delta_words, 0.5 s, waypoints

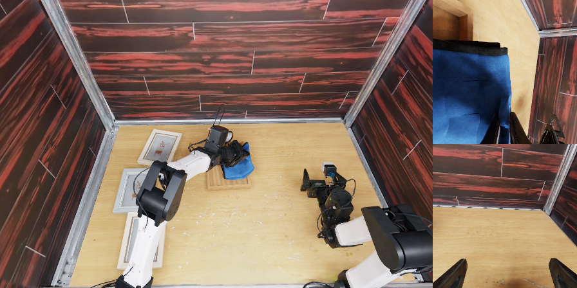R 369 762 490, 9 12 99, 99 -9 -8, 90. L 116 804 602, 77 53 37, 53 -84 11, 9. Camera 882, 0 77 63, 100 0 0

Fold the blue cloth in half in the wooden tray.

R right 0 L right 6 up 17 away 5 tipaway 3 tipright 2 close 9
